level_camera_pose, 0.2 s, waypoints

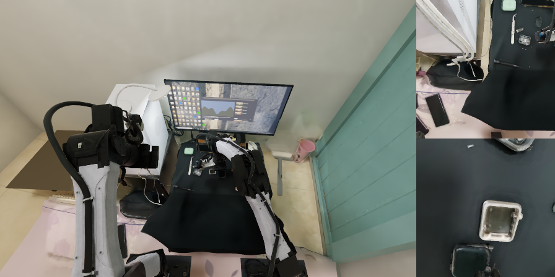R 43 878 505, -2 100 4, -18 -5 98, 6. L -212 487 320, 2 87 49, 100 0 -3, 92. Camera 930, -1 78 63, 100 1 0
R511720376498600504482495598006 L447622330502587549600500497092

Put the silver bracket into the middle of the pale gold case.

R511719376498600505482495598002
